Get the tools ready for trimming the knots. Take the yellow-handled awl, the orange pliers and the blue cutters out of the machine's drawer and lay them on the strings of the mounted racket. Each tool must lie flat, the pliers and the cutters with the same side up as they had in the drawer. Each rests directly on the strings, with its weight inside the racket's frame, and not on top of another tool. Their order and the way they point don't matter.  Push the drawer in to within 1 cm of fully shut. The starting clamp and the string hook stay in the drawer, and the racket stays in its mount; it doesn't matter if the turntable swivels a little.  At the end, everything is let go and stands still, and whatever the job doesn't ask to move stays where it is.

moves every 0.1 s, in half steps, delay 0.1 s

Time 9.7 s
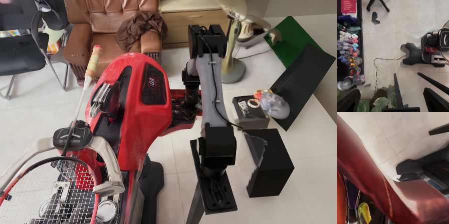C551 R529704409508600496456500410026 L478571178455589497490498599092

R502500510
R502498508
hold
hold
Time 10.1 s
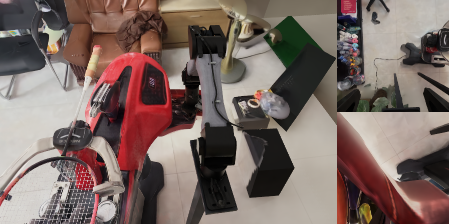C551 R529705410508600497456501410026 L478571178455589497490498599092

hold
R500498502501500498486
R500498502501500498486
R502500501502500500492
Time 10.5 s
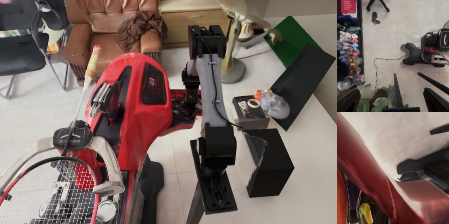C551 R529705410508600497456501410018 L478571178455589497490498599092

hold
hold
hold
R502500500502500500484
hold
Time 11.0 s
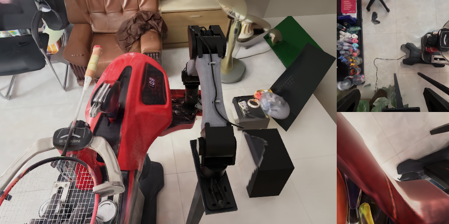C551 R529705410508600497456501410016 L478571178455589497490498599092

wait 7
R501472506
R501446514
R502432516
R501418514
R501402506
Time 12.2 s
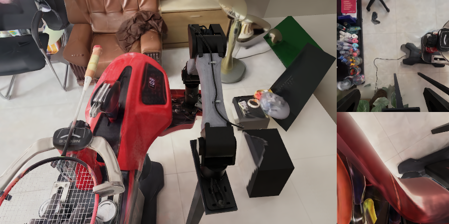C551 R529701412508600500456504410016 L478571178455589497490498599092

R504396493498498499490
R509386475496496499490
R512380464494494499490
R509358459494486499490
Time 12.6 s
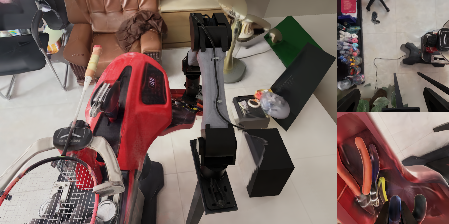C551 R529688412508600503457506410016 L478571178455589497490498599092

R502338456496480501490
R486320456497472503490
R469312456497466505490
R455318457497462507490
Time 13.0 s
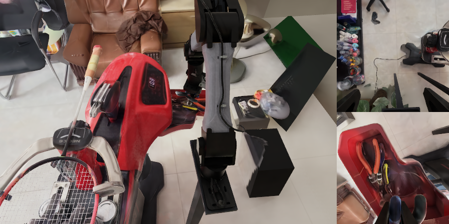C551 R529666410508599507463510408016 L478571178455589497490498599092

R439326449494458508490
R427336441490456511490
R423336442488454511490
R409336443493452512490
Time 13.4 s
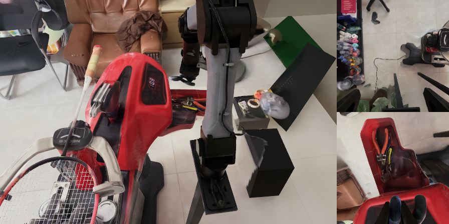C551 R521641407505599512480513403016 L478571178455589497490498599092

R395340438494448512490
R376362418492444510490
R367380406492442508490
R368396391491440506490
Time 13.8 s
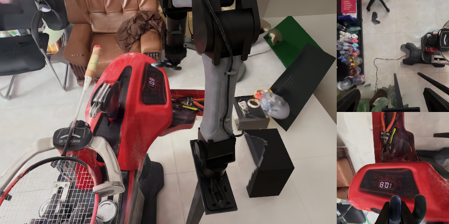C551 R503620402499599516505516401016 L478571178455589497490498599092

R372400384493442506490
R383396375495442505490
R390392372497442507490
R404390360497442507490
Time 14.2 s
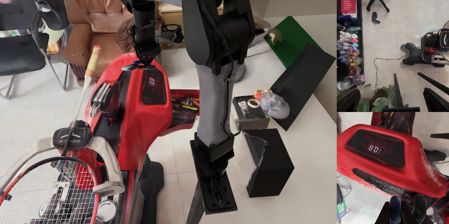C551 R478607385494599514538516409016 L478571178455589497490498599092

R414390354497442507490
R427396345495442505490
R436402338495444505490
R448420329495446505490
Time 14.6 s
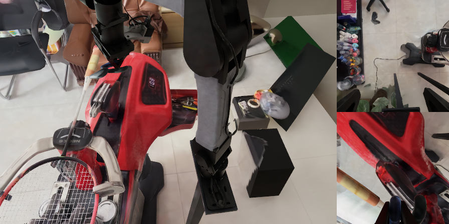C551 R462596367488598514561519423016 L478571178455589497490498599092

R457434323497448503490
R470446318497452505490
R479452320497456507490
R495456322499458506490
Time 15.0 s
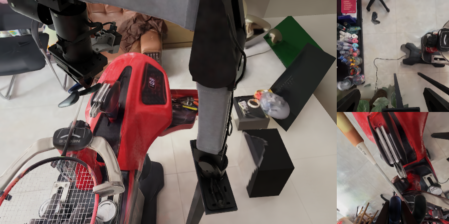C551 R449589335482598509584520450016 L478571178455589497490498599092

R509462327499460506490
R526468332501462504490
R540474339501464504490
R554482352502466501490
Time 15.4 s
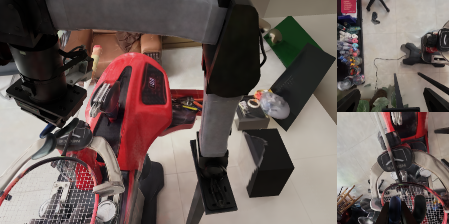C551 R447586304476597503594524474016 L478571178455589497490498599092

R561490365502468500490
R547512403506478492490
R534532433509486486490
R516544472510496481490
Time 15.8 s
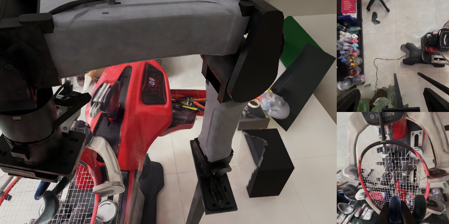C551 R453588282477597499597522493016 L478571178455589497490498599092

R503556493513502476490
R503538505510504481490
R510516506506502490490
R514496507
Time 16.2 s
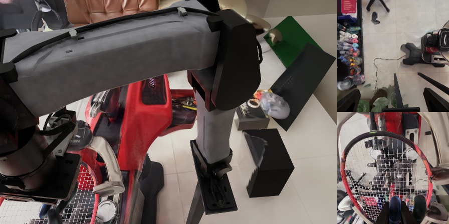C551 R452596281486599504599514493016 L478571178455589497490498599092

R514490509
R514490509
R514490507
R514490507
R514490507
R514492507
R511490504
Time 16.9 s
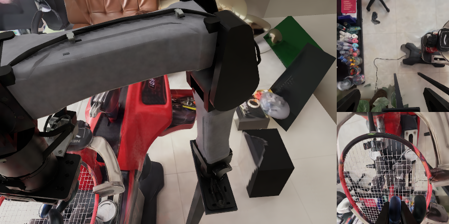C551 R452596281487599505599513493016 L478571178455589497490498599092

R509492502
R504496501
hold
hold
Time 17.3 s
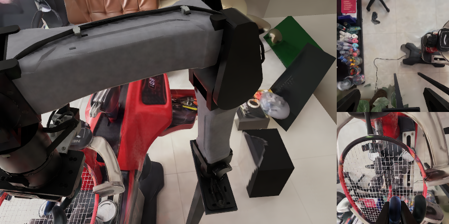C551 R453595282488599505599513493016 L478571178455589497490498599092

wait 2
R495518497503500493490
R491536496506500488490
R490548494507500484490
R488560494508500480490
R488558494508500480490
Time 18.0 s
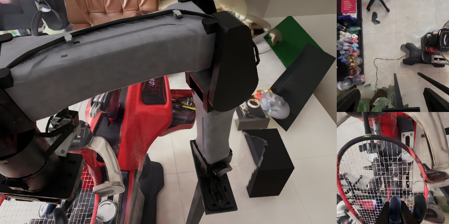C551 R453599281492599507599508493016 L478571178455589497490498599092

R491552496506500482490
R493538497505500486490
R495526497502500491490
R495518497503500493490
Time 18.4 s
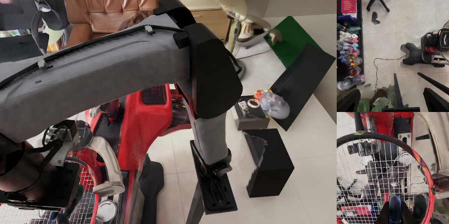C551 R452603281498600509600503493016 L478571178455589497490498599092

R495516497
R496516499
R496516499
R496514499
R498506499
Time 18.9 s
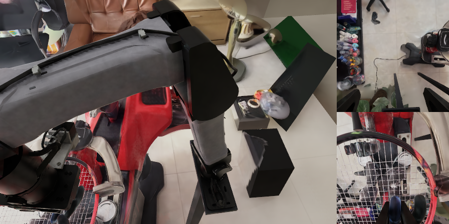C551 R452605281500599510600501493016 L478571178455589497490498599092

hold
hold
hold
hold
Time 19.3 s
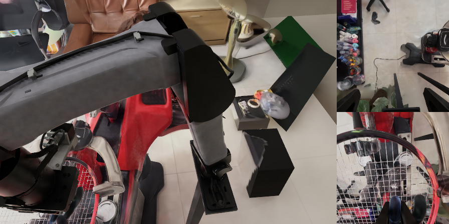C551 R451605281500599510600501493016 L478571178455589497490498599092

hold
R500500500500500500514
R500500500500500500510
R500500500500500500509
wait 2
